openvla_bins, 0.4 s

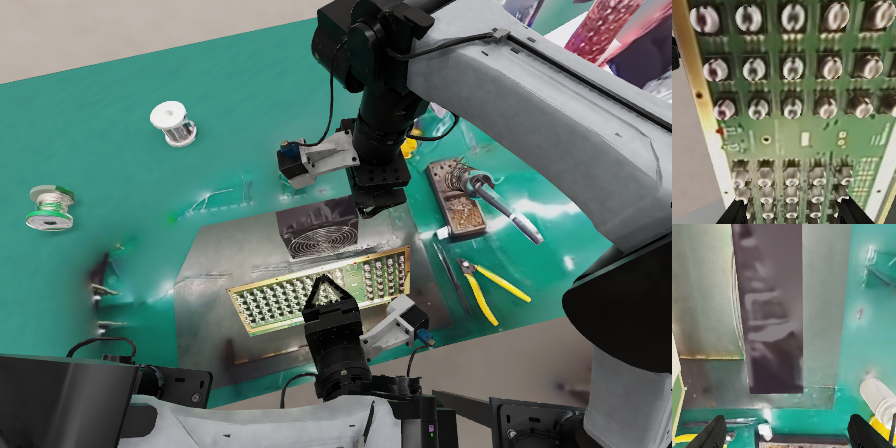R 36 -50 471, -12 47 88, -20 -87 44, 77. L -13 101 461, -20 -59 78, 13 78 62, 55. Camera 563, -4 -40 -91

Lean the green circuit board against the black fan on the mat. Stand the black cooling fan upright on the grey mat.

143 121 127 127 125 130 211 129 105 149 139 127 130 38
